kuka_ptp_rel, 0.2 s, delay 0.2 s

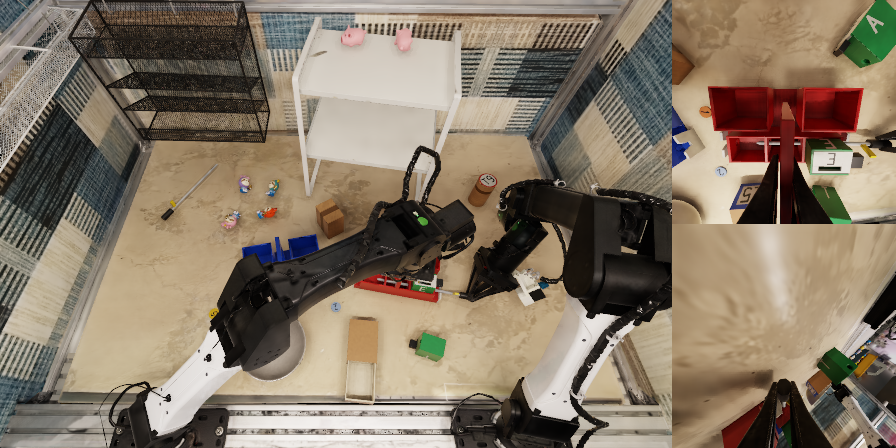R joints -10 121 75 -77 -21 91, 253 -287 28, -44 44 -78, -82 16 55, 14. L joints -60 140 133 -71 -12 -48, 290 -129 89, 26 -6 -96, -20 -98 1, 8. Camera -2 0 744, 52 1 -86, 0 -100 -1

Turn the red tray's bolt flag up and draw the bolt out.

R: PTP_REL {A1 -5.08, A2 -5.95, A3 -5.85, A4 5.93, A5 -0.13, A6 -5.64}
R: GRIP(0.0)
L: PTP_REL {A1 -0.03, A2 0.04, A3 0.07, A4 -0.04, A5 0.00, A6 0.00}
L: GRIP(0.0)
